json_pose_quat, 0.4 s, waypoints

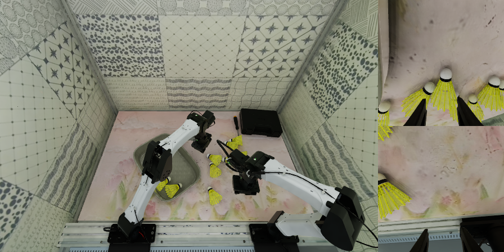R 142 -171 112, -9 1 -100, -9 -100 -1, 40. L 377 -21 96, 1 -22 -98, 83 -54 13, 37. Camera -106 62 878, 63 0 -77, 0 -100 0
{"right": {"position": [0.142, -0.171, 0.112], "rotation": [0.005, -0.998, 0.045, 0.046], "gripper": 0.040}, "left": {"position": [0.377, -0.021, 0.096], "rotation": [0.099, 0.877, 0.468, -0.045], "gripper": 0.037}}

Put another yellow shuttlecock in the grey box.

{"right": {"position": [0.143, -0.170, 0.112], "rotation": [0.008, -0.998, 0.047, 0.043], "gripper": 0.041}, "left": {"position": [0.374, -0.039, 0.085], "rotation": [0.090, 0.864, 0.491, -0.061], "gripper": 0.038}}
